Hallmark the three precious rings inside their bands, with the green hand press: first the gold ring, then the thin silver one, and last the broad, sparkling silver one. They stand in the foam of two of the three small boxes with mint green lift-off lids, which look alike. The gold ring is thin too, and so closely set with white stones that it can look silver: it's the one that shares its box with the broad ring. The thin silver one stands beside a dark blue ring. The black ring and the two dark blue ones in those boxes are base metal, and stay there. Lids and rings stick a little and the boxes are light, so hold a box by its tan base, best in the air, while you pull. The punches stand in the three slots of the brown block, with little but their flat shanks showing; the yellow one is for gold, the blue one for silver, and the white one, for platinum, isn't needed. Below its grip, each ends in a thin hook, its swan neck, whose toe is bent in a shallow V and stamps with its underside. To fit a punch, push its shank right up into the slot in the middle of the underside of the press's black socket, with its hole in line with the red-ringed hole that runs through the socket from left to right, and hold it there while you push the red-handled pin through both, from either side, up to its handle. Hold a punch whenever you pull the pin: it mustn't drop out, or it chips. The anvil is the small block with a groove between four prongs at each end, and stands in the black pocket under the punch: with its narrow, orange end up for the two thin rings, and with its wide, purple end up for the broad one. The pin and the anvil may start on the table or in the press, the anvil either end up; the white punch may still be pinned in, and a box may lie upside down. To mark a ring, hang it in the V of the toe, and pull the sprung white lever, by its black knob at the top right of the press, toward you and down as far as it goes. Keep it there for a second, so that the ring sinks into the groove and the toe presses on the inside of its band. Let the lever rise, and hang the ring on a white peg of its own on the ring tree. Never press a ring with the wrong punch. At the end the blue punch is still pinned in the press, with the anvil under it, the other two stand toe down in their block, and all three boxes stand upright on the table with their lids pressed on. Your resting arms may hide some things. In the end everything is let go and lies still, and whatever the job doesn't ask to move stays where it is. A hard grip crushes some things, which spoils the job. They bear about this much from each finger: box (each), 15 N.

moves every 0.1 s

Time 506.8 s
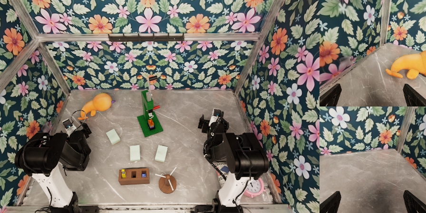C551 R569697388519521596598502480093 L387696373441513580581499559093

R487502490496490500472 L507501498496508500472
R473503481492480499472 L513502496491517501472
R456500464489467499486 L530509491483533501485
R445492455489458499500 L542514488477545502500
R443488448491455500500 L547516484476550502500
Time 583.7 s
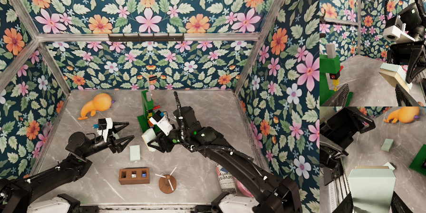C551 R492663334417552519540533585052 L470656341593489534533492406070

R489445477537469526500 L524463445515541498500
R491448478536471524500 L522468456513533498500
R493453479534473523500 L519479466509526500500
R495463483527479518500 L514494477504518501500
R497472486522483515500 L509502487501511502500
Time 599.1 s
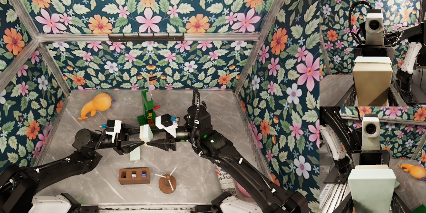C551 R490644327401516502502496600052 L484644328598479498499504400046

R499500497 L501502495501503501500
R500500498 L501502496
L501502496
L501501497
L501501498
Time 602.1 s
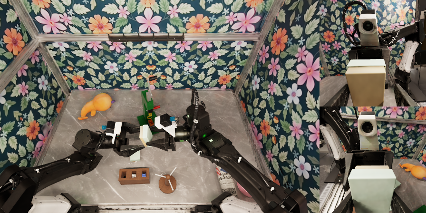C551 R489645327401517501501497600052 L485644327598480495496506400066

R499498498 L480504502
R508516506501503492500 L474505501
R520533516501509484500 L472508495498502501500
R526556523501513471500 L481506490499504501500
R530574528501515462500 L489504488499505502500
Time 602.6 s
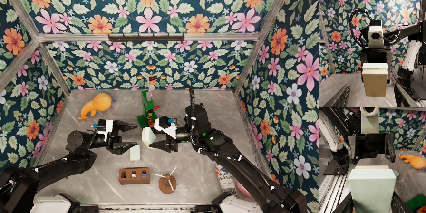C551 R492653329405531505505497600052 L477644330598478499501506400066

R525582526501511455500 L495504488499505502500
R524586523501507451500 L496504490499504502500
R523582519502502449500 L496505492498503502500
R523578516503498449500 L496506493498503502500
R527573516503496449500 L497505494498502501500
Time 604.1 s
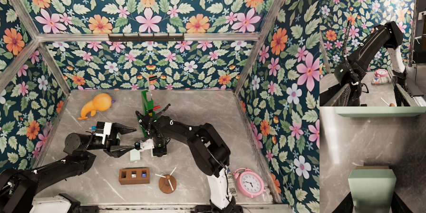C551 R499717347497600504492496600052 L476645327598480495496505400066

R515512495498499493500
R515509495498499494500
R515508495498499494500
R514508495498499494500
R514508495498499494500
R514508495498499494500
R514508495498499494500
R513508494497499495500
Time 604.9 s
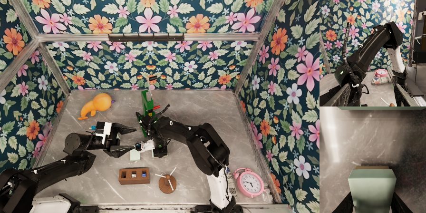C551 R500718347499600504491496600052 L476645327598480495496505400066

R511506495498499496500
R507504497498499497500
R504502498
hold
hold
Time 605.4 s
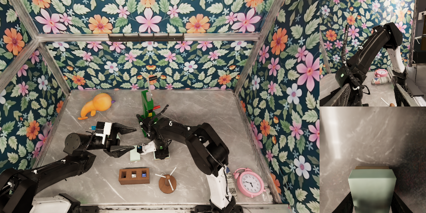C551 R502719345503600502489498599052 L476645327598480495496505400066

hold
hold
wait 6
R499499501500501501518 L496503504497494505500
R499499501500501501518 L491506508495488510500
R500486500500501500511 L479520517487475515500
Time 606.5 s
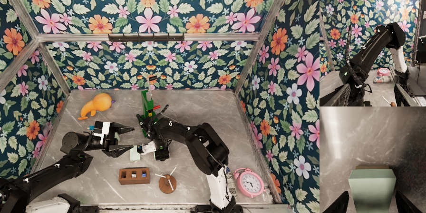C551 R502719345503600502489499599069 L474643327598482503504504400066

R500474500 L471538526480465518500
R499467500500502500500 L464553530475460519500
R498465500501504501500 L460561529474458520500
R496471499501511501500 L454559523477459520500
R494475499501518501500 L449554517479460520500
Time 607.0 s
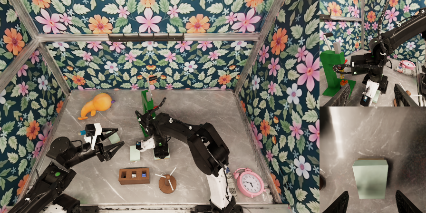C551 R502713346505600500492500600069 L462651332589500546546492411066

R486480500502528502500 L445549511481461520500
R479486500502535502500 L443545506482462520500
R472492500502542502500 L445536502485466519500
R468499500500546502500 L448523498488469518500
R467502500500549502500 L459508496493477514500
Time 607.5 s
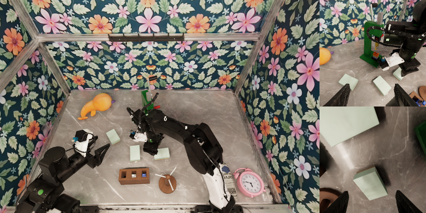C551 R492708348503600502536497593069 L441663334553527580584493447066

R466501499500551503500 L470500495496483510500
R465499498500552503500 L483498495498491506500
R465499497500552504500 L493496496500497504500
R466501496500552504500 L499492497
R467503495499552503500 L502489498
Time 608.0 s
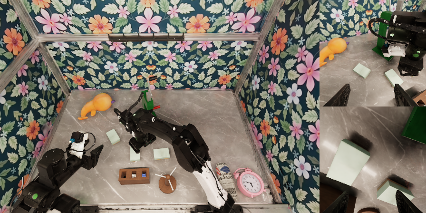C551 R478708348501600503582497557069 L434666333540535585591497458066

R468505494499549503500 L503488498503502500500
R469507494499545502500 L504487498503502500500
R476508494499536501500 L504488498503502499500
R480508495499528501500 L503491499
R488505497499518501500 L501497500
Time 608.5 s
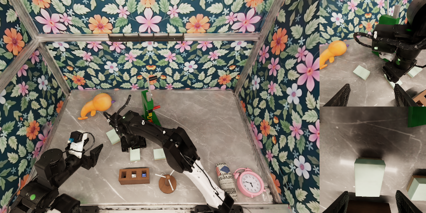C551 R468711348501600502599499516069 L435663332541533585590498457066

R493502498499511501500
R496500499500506501500
R496500499500503501500
R496500499
R496500499
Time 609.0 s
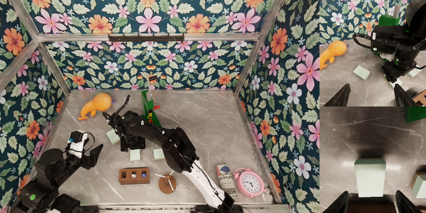C551 R467711347501600501600499510069 L435663332541533585590498457066

R497500500
R497501499
R498502499
R499501500
R499501500
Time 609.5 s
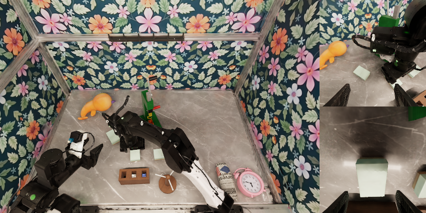C551 R467711347501600501600499509069 L435663333541532585590498457066

hold
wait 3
R499509501
R499518501501499501500
R500526500
R502529499
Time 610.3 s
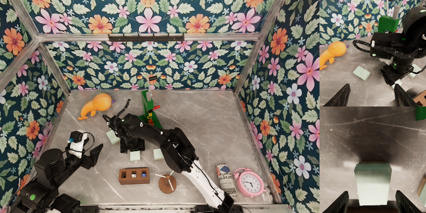C551 R466716347500600501600499509069 L435663333541532585590498457066

R501518500
R500511501
R501506500
R502505499
R504505498
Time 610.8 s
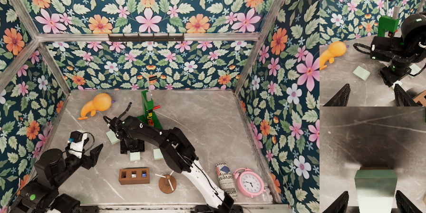C551 R465719348498600503600501509069 L435663333541532585590498457066

R505505497
R504504498
R503502499
hold
R501499500500499499495
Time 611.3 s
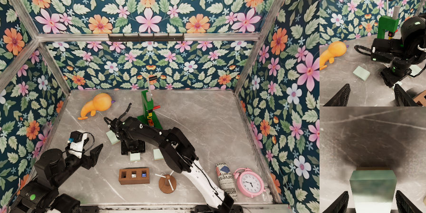C551 R466720347500600502600500510069 L435663333541532585590498457066

R501499500500500499495
R500499500500500499495
R500499500500500499495
R500499500500500499495
R499499501500500500495
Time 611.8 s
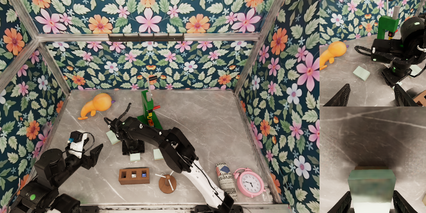C551 R467720347501600501600499510060 L435663333541532585590498457066

R499499502501500500495
R499499502501500500495
R499499501501500500495
R499499501501500500495
R500500501500500500495
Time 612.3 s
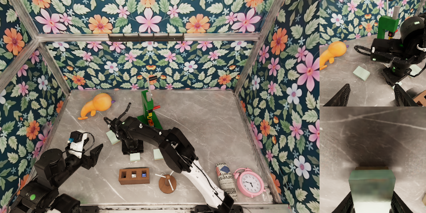C551 R466720347500600502599499510052 L435663333541532585590498457066

hold
hold
hold
R500500500500500500508
hold
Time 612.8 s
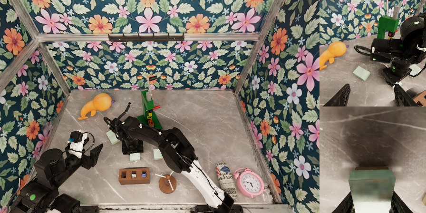C551 R466720347501600502599499510052 L435663333541532585590498457066

hold
hold
R499488500500499501500
R498476500
R491459500500493513500
R485448500500488524500
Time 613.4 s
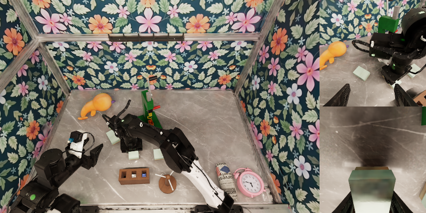C551 R465715347497600501599503513052 L435663333541532585590498457066

R493435495501484533500 L514492499500507492500
R496417495504483541500 L528484499501514483500
R500407495509483547500 L546473498501525471500
R498407494512483549500 L557465497500532464500
R499414488514482549500 L559464494497536463500
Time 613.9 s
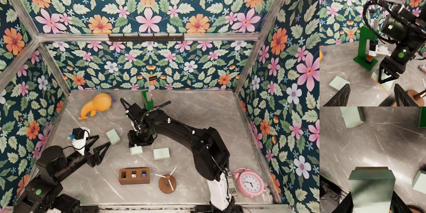C551 R471690343457590501586541529052 L447658333565520573576476439066

R499419485515482548500 L558462490496538463500
R503420481517481548500 L551462486495538466500
R506416481520482548500 L546462482495538469500
R510414478523482548500 L539463480494538473500
R513413474524482547500 L533464477495538476500
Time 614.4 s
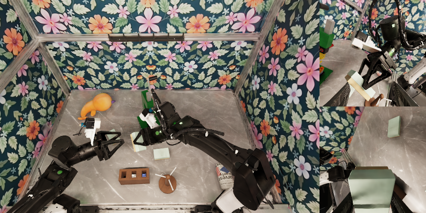C551 R479668336419558504553570549052 L464651332593497537529446421066

R516418472525482543500 L529468478494536481500
R518423471525483539500 L526472478494534484500
R516438475522486532500 L523479483495528489500
R515451477519488525500 L520478487497523491500
R509465483513491517500 L513478491501515494500
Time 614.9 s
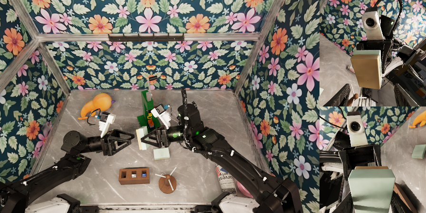C551 R486651330404527503522571567052 L473650330599486506495432427066

R505475487509493512500 L507481494503508495500
R502481490507495509500 L503486495503504497500
R502485491506496507500 L502490498502502498500
R503486492506497506500 L502493500
R503487492505497506500 L502494501
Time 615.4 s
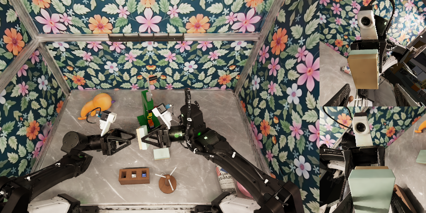C551 R486647328402521501515570570052 L474647328598483499487434426066

R503488493505497505500 L502495502
R502491496504498504500 L502497502
R501495499502499502500 L501500502
hold
hold
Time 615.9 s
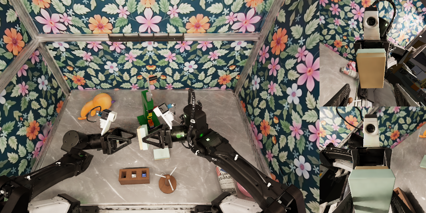C551 R487644327401516499510567573052 L474646328598482498487434426066

hold
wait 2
L508498502499498500500
L515496504498497500500
L520495504498497500500
L519496506499496500500
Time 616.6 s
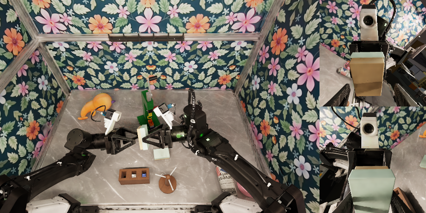C551 R487644327401516499510567573052 L479644327598482496485433427066

L512500508499495500500
L506502508500495500500
L501503508500496500500
L500501505501497500500
L500501504
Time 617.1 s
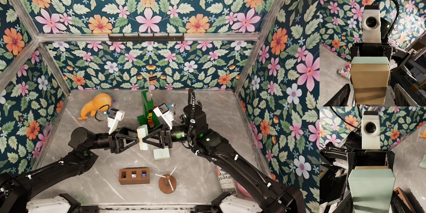C551 R487644327401516499510567573052 L481644328598482498487432428066

L500500504
L500500503
L500500502
hold
hold
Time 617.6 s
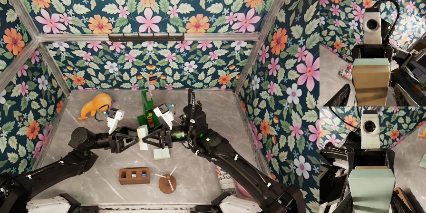C551 R487645327401517499511568573052 L481644329598482500488433426066

L500500500500500500495
L500500500500500500495
L500500500500500500495
L500500500500500500495
L500500500499500500495
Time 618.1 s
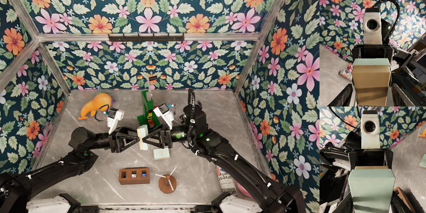C551 R487645327401517499511568573052 L481644329598482500488433426059

L500500500500500500495
L500500500500500500495
L500500500500500500495
L500500500500500500495
L500500500500500500495
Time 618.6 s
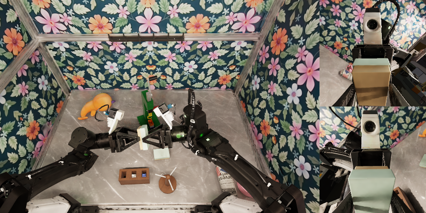C551 R487645327401517499511568573052 L481644329598482501488433427050

L500500500500500500495
hold
hold
L500499498
L500499498
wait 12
L500499499500501500495
L500499499500501500495
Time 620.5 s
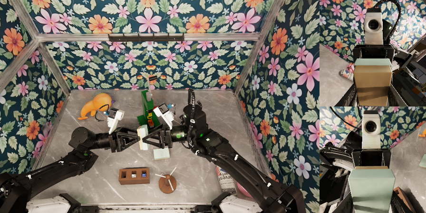C551 R487645327401517499511568573052 L482645329598482501489433427046

L500499499500500500495
L500499499500500500508
hold
R506499500
R513498500
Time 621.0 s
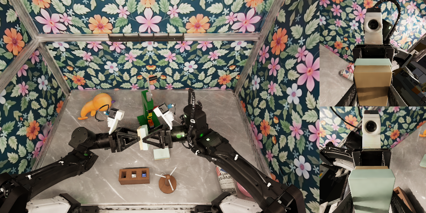C551 R487644327401516498510568573052 L482645329598482501489433427046

R517497500
R520497499
R517500494
R515504490
R514513480
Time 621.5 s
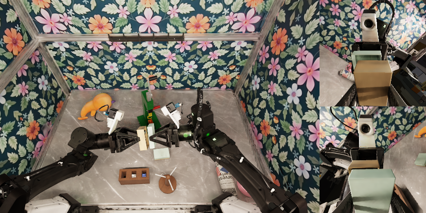C551 R494645328401517501512568573052 L482644328598482500488433426046

R515520472 L500501503
R516521470 L500502503
R515519472501497501500 L500502503
R509510481502497501500 L500502503
R505504487501497501500 L500502503
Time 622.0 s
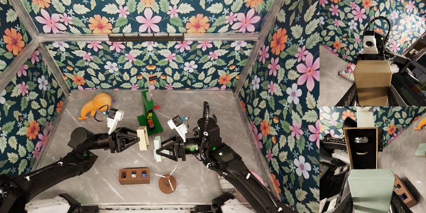C551 R499653320402517501513568572052 L481644328598482500488434426046

R501499493501498501500 L500502503
R501498493 L500502503
R501499493 L500501502
R501498494
R501498495
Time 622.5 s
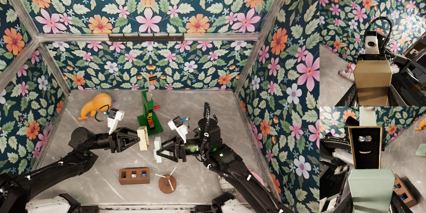C551 R499653319401517501512567573052 L482644329598482500488433427046

R500499496
R500500497
hold
hold
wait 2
R507516509500505492500
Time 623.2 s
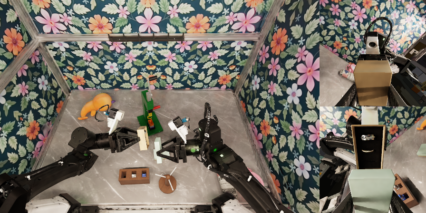C551 R499653318401517500511567573052 L482644329598482500488433427046

R515532517500511485500
R524549530501517474500
R530559540502521465500
R533562543502519459500
R535561542502516456500
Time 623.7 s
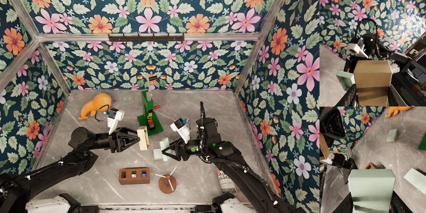C551 R507671329414548517546559566052 L482644329598482500488433427046

R538561536500511454500
R541561531499508453500
R544560522496505452500
R547558515494503452500
R545555505493500453500
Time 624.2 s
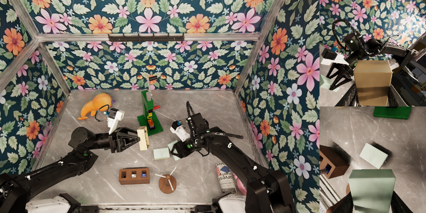C551 R519695338453587517576530558052 L482644329598482500488433427046

R544552499492498455500
R535549493492496460500
R527547491493495465500
R519541492495496475500
R516538493496498482500
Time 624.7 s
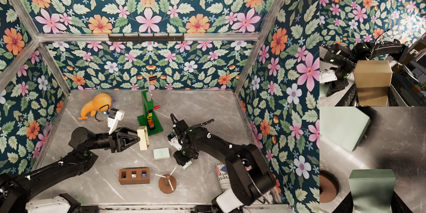C551 R527713334489599505578506562052 L482644329598482500488433427046

R515531494497500488500
R512524495498500491500
R508514498499500494500
R505508499499500495500
R505505499499500496500
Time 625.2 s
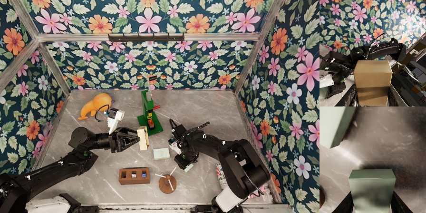C551 R530720333496600503578501562052 L482644329598482500488433427046

R505505497498500496500
R505505497498500496500
R506505496498500496500
R505504497498500496500
R504502497499500497500
